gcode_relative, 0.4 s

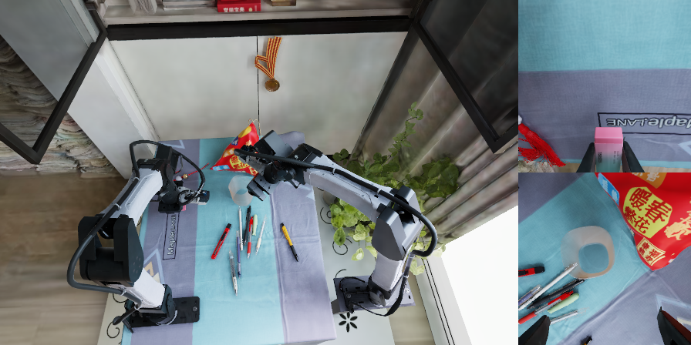R 331 8 159, 30 39 -87, 79 -62 0, 92. L 304 280 76, 3 0 -100, -100 3 -3, 21. Camera -95 32 933, 51 -3 -86, -8 -100 -1

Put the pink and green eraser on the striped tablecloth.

T1 G91 G1 X8.2 Y16.6 Z-25.8 A-0.6 B-0.1 C0.5 S91.8
T2 G91 G1 X-5.0 Y36.5 Z-43.6 A0.0 B2.4 C3.1 S0.0
